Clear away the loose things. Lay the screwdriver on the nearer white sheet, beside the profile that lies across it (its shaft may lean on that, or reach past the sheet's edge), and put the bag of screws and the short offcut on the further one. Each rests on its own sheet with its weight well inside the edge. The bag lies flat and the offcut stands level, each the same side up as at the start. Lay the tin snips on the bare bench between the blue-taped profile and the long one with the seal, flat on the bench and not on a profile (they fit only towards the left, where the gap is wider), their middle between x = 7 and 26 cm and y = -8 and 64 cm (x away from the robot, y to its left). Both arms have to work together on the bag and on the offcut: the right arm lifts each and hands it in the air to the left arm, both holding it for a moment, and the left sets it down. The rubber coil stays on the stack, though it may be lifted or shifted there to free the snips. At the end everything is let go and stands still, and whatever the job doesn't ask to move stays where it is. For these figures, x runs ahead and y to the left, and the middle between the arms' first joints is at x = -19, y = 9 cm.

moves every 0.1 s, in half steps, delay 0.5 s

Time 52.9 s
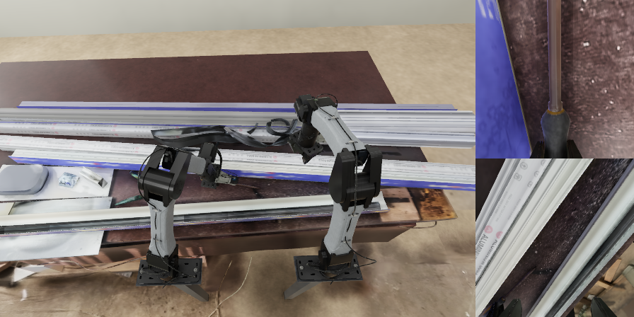C556 R557692378499600500552501414056 L475741382520594528479531407019

L502376530516496495490
L502332540522494493490
L470340524520474493490
L438372496512456495490
L400414464502430496490
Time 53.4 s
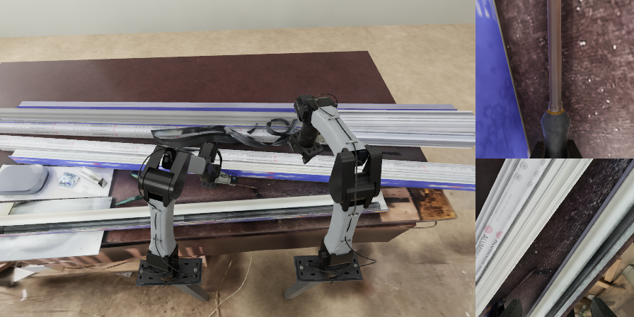C556 R557692378499600500552501414056 L474741380518595524479527406019

L379444443494412496490
L373460448496400494490
L374462460500396494490
L372466464500394494490
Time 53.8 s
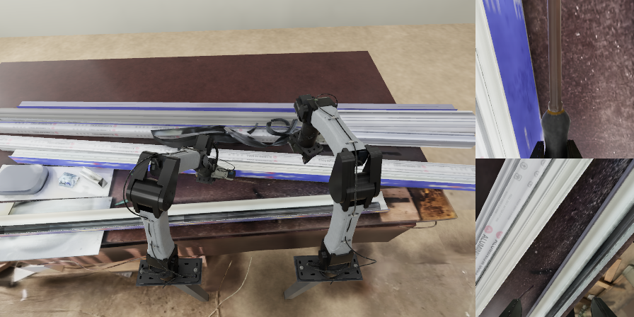C556 R557692378499600500552501414056 L470722379517595527488530405019

L368470462500394494490
L362474464504392494490
L362478464504392494490
L362480466504394494490
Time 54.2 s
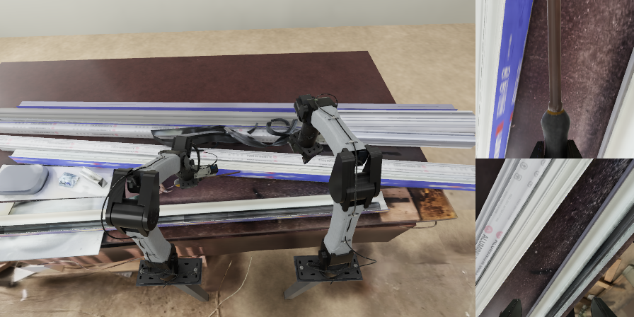C556 R557692378499600500552501414056 L448718368505597525532523408019

L364480470504394494490
L361478480506396494490
L358476493508396496490
L354476503510396499490
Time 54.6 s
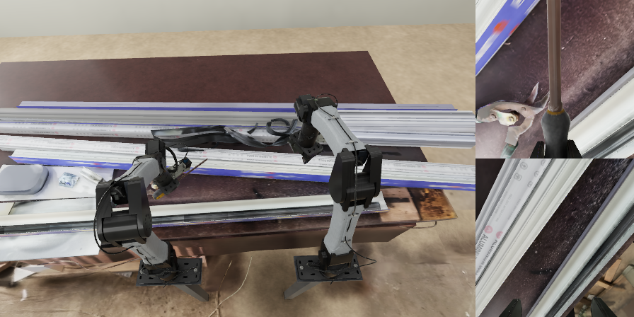C556 R557692378499600500552501414056 L425716361494598521577518439019

L354476503510394499490
L351478507510394499490
L351478509512392499490
L349480513512392499490
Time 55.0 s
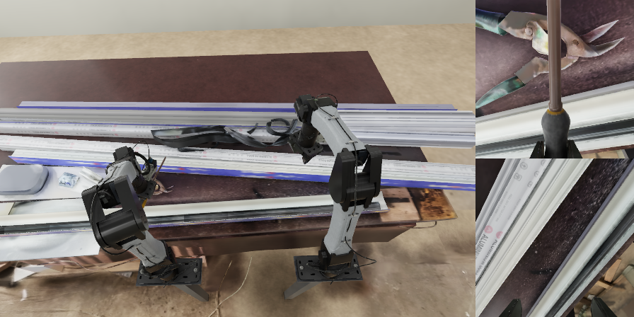C556 R557692378499600500552501414056 L403717353489599513599512489019

L349482513512392501490
L347490515512390503490
L349496515512390503490
L348512521514390505490
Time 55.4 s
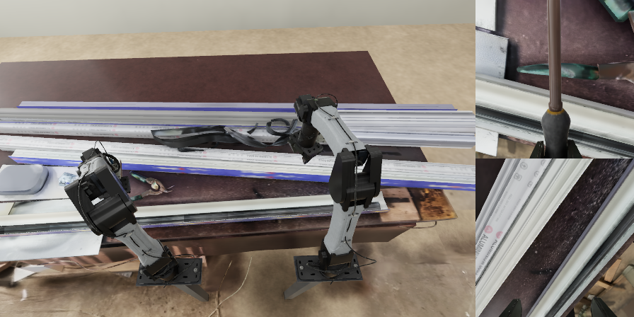C556 R557692378499600500552501414056 L383717351488599507593509536019

L348526525514388505490
L372548524512402507490
L392564524510416507490
L435568516506446506490
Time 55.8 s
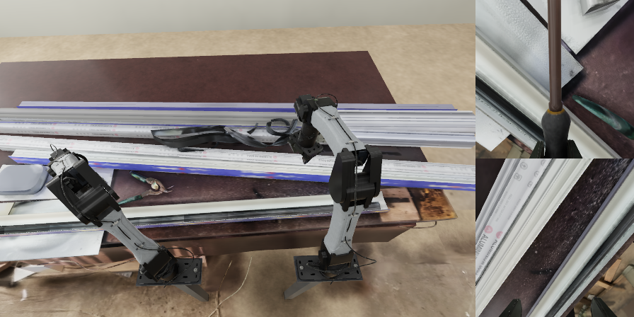C556 R557692378499600500552501414056 L357718352489599501556505583019

L461568514506468508490
L477544511504482508490
L488530505502490508490
L496520500498492504490
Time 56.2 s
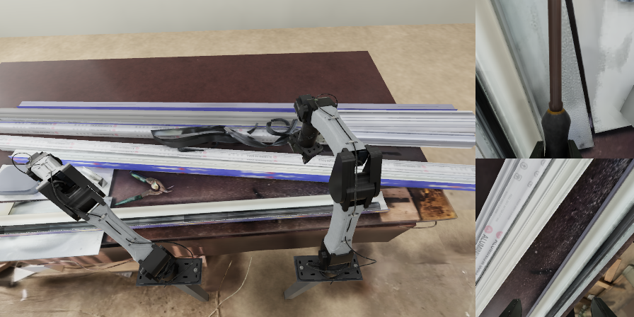C556 R557692378499600500552501414056 L336729355490599500509501600019

L498512498498494502490
L496504500
L496502500
L496502500
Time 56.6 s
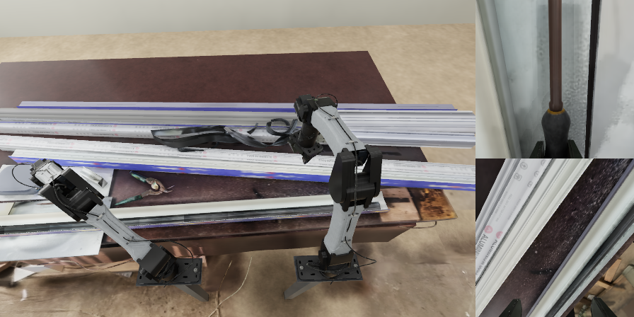C556 R557692378499600500552501414056 L332738356488599501497499600019

L496502500
L496502500
L496500500
L496498502
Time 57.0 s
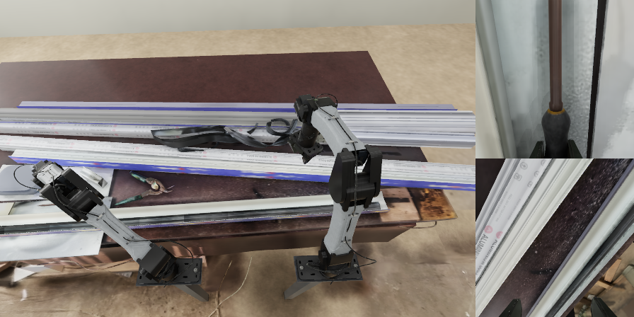C556 R557692378499600500552501414056 L332740356488599500496499600019

L498498504
L498498504
L498498504
L498498504
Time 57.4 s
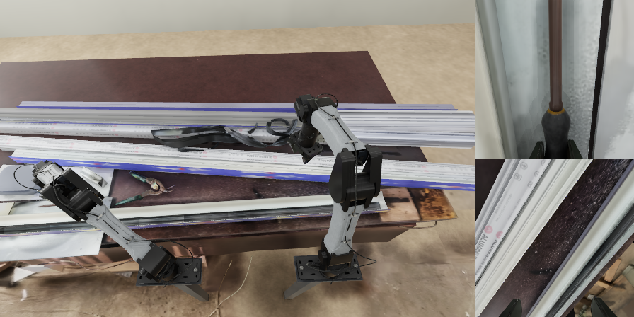C556 R557692378499600500552501414056 L332740355488599499495500600019

L498498504500502502514
L498498502500500502511
L498498502500500502509
hold
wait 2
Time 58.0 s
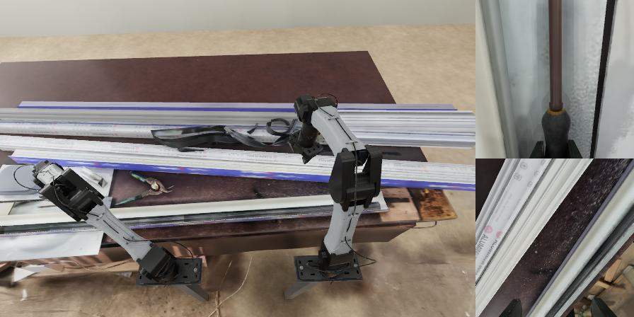C556 R557692378499600500552501414056 L332740355487599499494500600020

L490460507504500504500
L479422513507500510500
L479394515509500513500
L483376515509502513500
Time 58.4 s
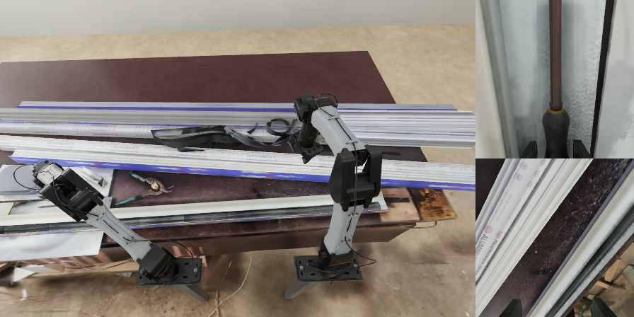C556 R557692378499600500552501414056 L331740355487599499494500600030

L491358511507502510500
L493344514509502511500
L498374506506500506500
L504414498502500502500
L504446498
L500462502
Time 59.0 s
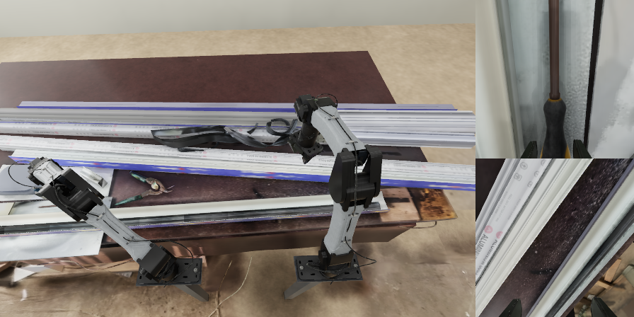C556 R557692378499600500552501414056 L331731356487599498494501600030

L496464504504500506500
L498466504504500504500
L500470502
L500470502
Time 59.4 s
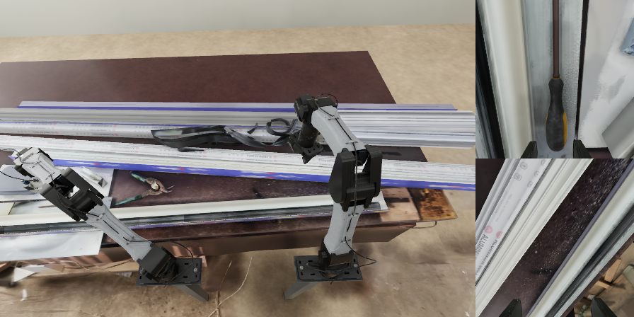C556 R557692378499600500552501414056 L332720355489599497494502600030

L496472504504500504500
L498474504504500504500
L498476504504500504500
L498480502
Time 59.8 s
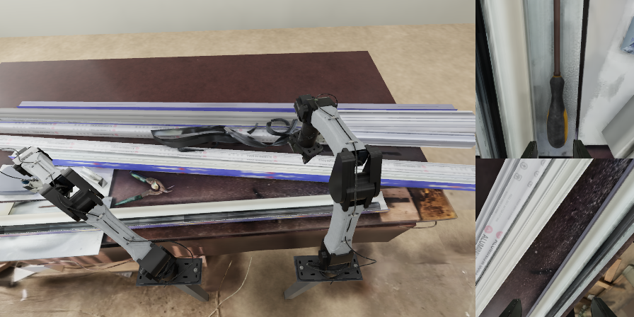C556 R557692378499600500552501414056 L332719355489599497494502600030

L500486502
L502496500
hold
hold
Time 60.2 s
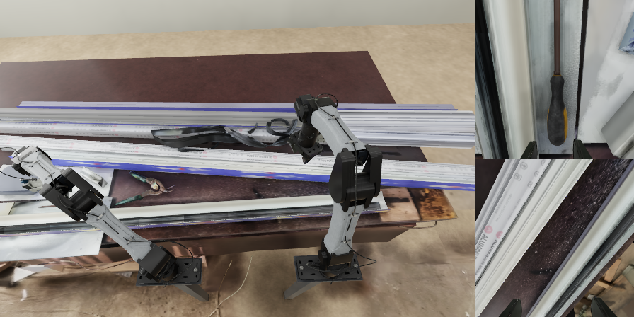C556 R557692378499600500552501414056 L332718355488599498494501600030

L502504500
L502504500
hold
hold
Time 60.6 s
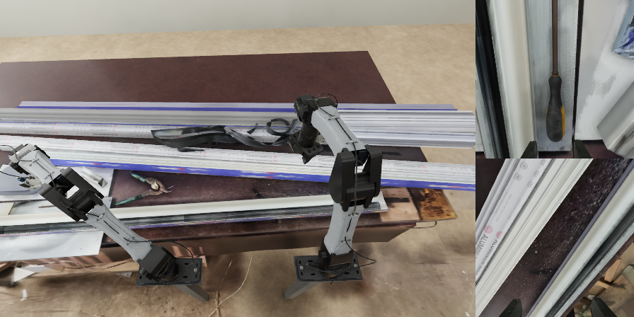C556 R557692378499600500552501414056 L331716355486599499494500600030

hold
hold
hold
hold
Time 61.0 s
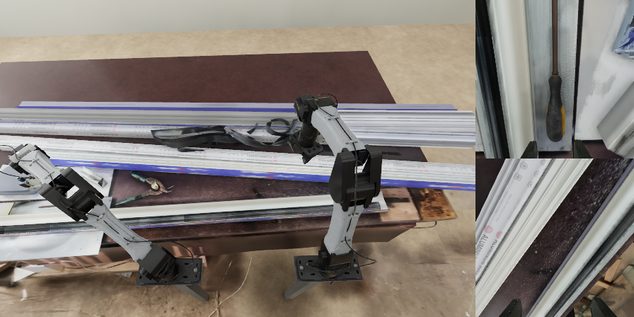C556 R557692378499600500552501414056 L331716355486599499494500600030

hold
hold
hold
hold
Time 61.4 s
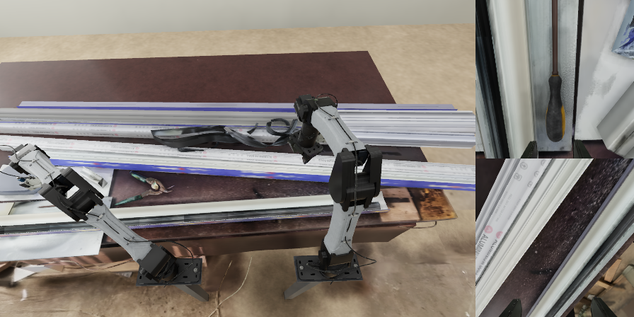C556 R557692378499600500552501414056 L331716355486599499494500600030

hold
hold
hold
hold
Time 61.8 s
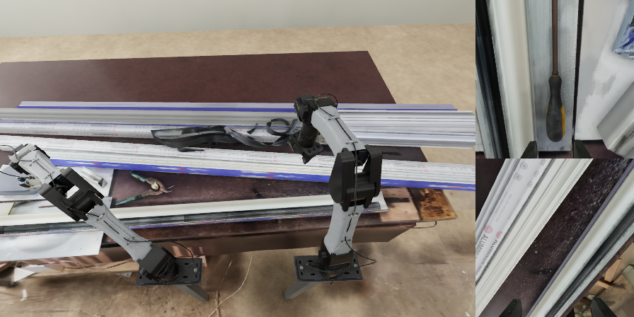C556 R557692378499600500552501414056 L331716355486599499494500600030

done
